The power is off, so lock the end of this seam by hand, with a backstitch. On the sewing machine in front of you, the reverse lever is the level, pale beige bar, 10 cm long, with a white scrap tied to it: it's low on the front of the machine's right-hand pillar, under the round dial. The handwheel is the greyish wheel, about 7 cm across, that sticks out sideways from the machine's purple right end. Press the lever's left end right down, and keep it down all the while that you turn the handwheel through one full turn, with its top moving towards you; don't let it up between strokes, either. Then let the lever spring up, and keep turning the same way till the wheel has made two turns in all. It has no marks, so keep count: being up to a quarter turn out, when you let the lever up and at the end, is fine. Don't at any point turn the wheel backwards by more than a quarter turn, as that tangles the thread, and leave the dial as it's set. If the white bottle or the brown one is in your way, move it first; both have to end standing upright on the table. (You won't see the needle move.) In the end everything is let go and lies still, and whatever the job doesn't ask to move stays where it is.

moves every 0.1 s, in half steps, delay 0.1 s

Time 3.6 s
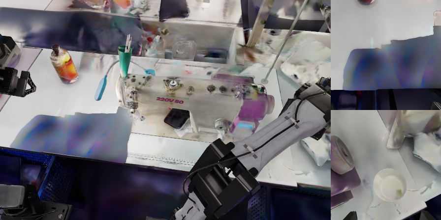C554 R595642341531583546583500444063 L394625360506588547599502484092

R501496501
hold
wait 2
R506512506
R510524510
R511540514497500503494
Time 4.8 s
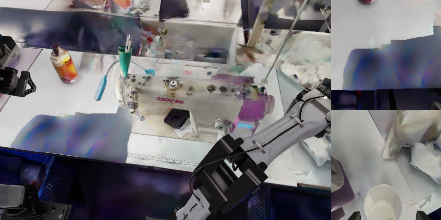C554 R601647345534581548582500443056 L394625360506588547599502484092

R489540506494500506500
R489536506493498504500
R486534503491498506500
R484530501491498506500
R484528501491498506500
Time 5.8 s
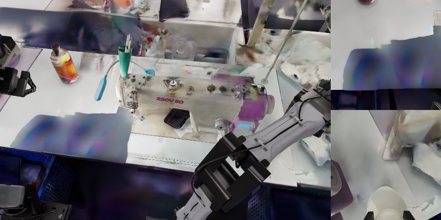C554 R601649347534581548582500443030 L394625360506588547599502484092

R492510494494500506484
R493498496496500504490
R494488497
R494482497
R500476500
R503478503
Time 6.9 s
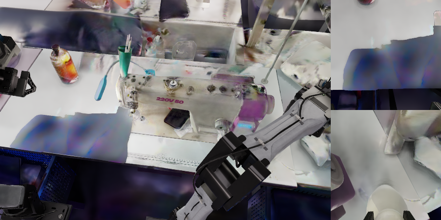C554 R600649345531584545582500443030 L394625360506588547599502484092

R504480504
R504480504504500496490
R504482504504500496490
R504482504504500496490
R504482504504500496490
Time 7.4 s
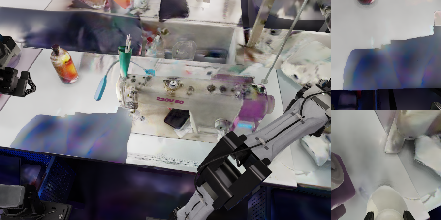C554 R600649345530584544582501443030 L394625360506588547599502484092

R503482503504500496490
R503484503
R501488501
R501490501
R500492503
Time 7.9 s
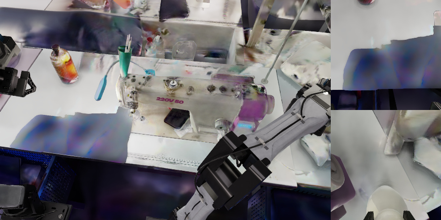C554 R600648346531584545582500443030 L394625360506588547599502484092

R499492501
R499492501
R499492501
R499492501
R499494501
R499494501
R497494500
R497496500
R497494500
R497496500
R499496499
R499496499
R499496499
R499496499
R499496499
hold
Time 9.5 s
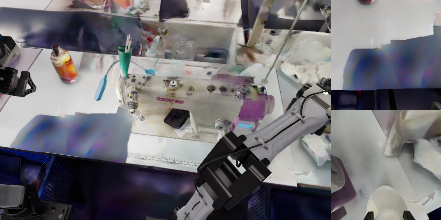C554 R600647346531583546582500443030 L394625360506588547599502484092

hold
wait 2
R490502496500498500490
R482502490500496500490
R455504477501490499490
R434512467501486501490
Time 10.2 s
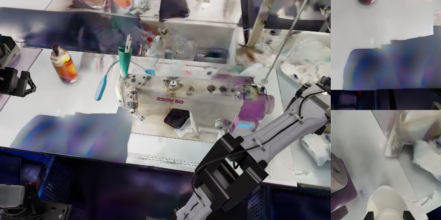C554 R599645345533582547582500443030 L394625360506588547599502484092

R418518460500482503490
R418520460500480503490
R445522473499484501490
R445524478499486501490
R435528480497488503490
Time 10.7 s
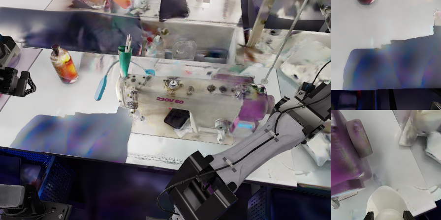C554 R584643339530580553587500451030 L394625360506588547599502484092

R445530481497490506490
R438526494497492506490
R428530498496494507490
R439534501494496508490
R445530498493500507490
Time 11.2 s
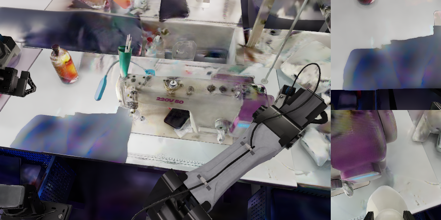C554 R571643337528578556590499457030 L394625360506588547599502484092

R452534494491504508490
R451538493491506508490
R468536493491506508490
R476540493490506507490
R480544491487506507490
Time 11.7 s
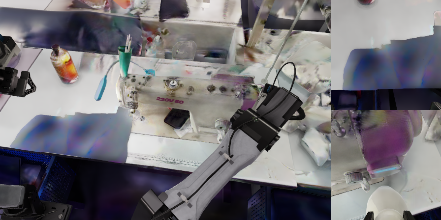C554 R560642337527577558591500458030 L394625360506588547599502484092

R479546493487506507490
R487540493490506507490
R496544493490506507490
R501548493489506506490
R503552494490504504490
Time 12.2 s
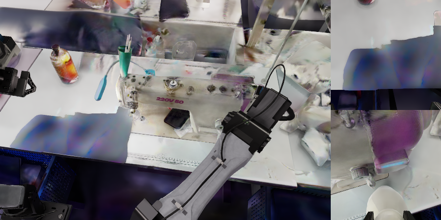C554 R556644337527578557590500457030 L394625360506588547599502484092

R503546494490504504490
R503544494490504504490
R504544496490504504490
R504542496490504504490
R504538496490504504490
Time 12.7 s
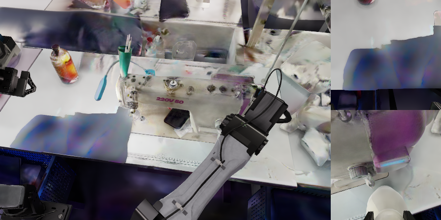C554 R556647337527578557590500457030 L394625360506588547599502484092

R504534496490502504490
R504532496490502504490
R504532496490502504490
R504532496491502506490
R504530496491502506490
R504524499493502504490
R504518499494502503490
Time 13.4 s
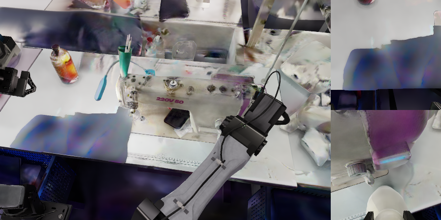C554 R556649337527579555590500456030 L394625360506588547599502484092

R504518499494502503490
R503516497494502503490
R501516496
R500516497
R500516497
R500514497
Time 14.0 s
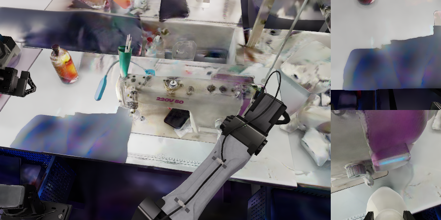C554 R557649337527579555590500456030 L394625360506588547599502484092

R499514496
R499514496
R499514496
R499514496
R499514496
R499514496
R497514494494500503519 L511500497
R497514494494500503519 L524500493503502500500
R496506490494500503517 L548502486506504497488
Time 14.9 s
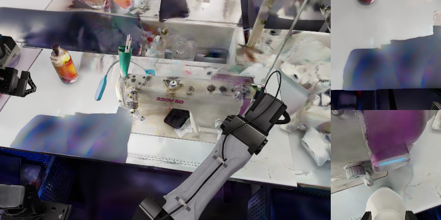C554 R557650337526580555590500456041 L395626360506588547599502484092

R492486486 L567502476510504496488
R492476489 L560500478510500496493
R494460486506500497511 L558500476510496496487
R494444483509500494511 L561502479511496497487
R494428483513500493505 L569506476511496497494
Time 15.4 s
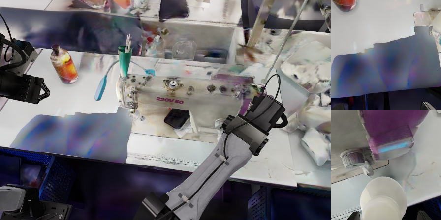C554 R555654334523585548589502455059 L410626356512585551597501475071

R499426490516500490500 L547502482509492497500
R507434499516504496505 L544502485509490497487
R513444504514506503505 L554502486511492497487
R517448509514510509500 L568504481513496496494
R514458511514510509500 L544502488510492496500
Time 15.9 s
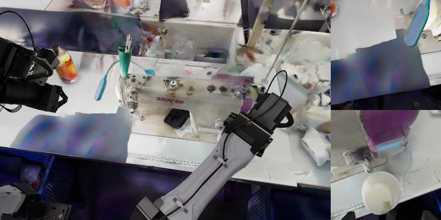C554 R556648332524584549588503452066 L425627351517582555595501470056

R517464514515512513500 L541500488510490496488
R521464519515516516500 L552500488513492496488
R528466523515520519500 L569502482514496494494
R521466519514516514500 L547506490510492499500
R521466519515516516507 L547510496510490499488
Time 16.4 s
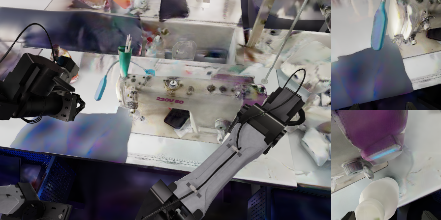C554 R560647334519586548582513444066 L439627346522577560594500466045

R522464520517518517507 L557512495513492499488
R530466524517520520500 L572516491514496497495
R521468519515516516500 L547514496510494499500
R521468519515516516500 L547518499510494499491
R522464520515518516500 L555520499513496499491
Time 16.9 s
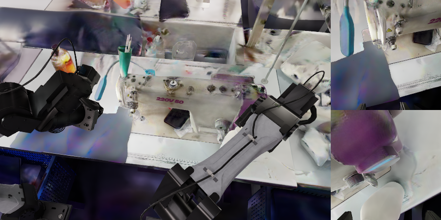C554 R565647337514587548572524435072 L453629343525573564593500464031

R531464523515520519500 L572528493514498497495
R524468519514516514500 L548526498510496501500
R524468519515516516506 L545526500511496500492
R524466519517518517506 L554526500514496497492
R531466523517520520500 L568536498513500499500
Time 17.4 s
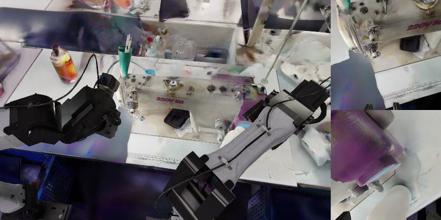C554 R569647340510587548561533428076 L466633342529567568592499461019

R521468519514516514500 L547536499508498503500
R522468520514516514500 L544536502510498501494
R525466520514518517500 L554534500514498497494
R532466521515522519500 L566544499514500500500
R525470517515518516500 L545542500510500504500
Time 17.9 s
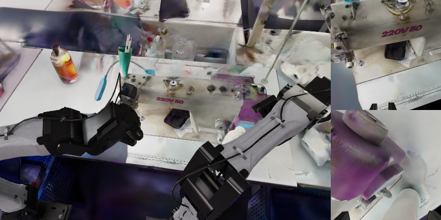C554 R574647344505587549547541422077 L480639341534561571591498458012

R524468519514518517506 L544542502511500503495
R525466520515518519506 L554538503514500500495
R532468524515520519500 L566546499516502502500
R525470517514516514500 L544546499511502509500
R525470517514518517500 L541546502513504507500
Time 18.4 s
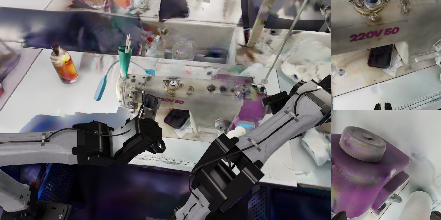C554 R579647347500586551532548418083 L494647340538556574590497456006

R528466520515520519500 L551542506514504503500
R535468521515522521500 L559552506516504504500
R537470523515524524507 L561566508515506510494
R538470524515526524507 L559564512517506509494
R535470524515524521500 L552558513516506507500
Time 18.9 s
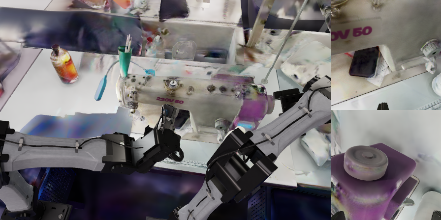C554 R585647351495585553513553416088 L507655342543548576588496453000

R531470523515524521500 L549560516516506507500
R528470520514522520500 L547560519516506507500
R527470516514520517500 L542558520516504507500
R518470510513514513500 L524544516511504509500
R514470506511510509500 L521534516510502507500
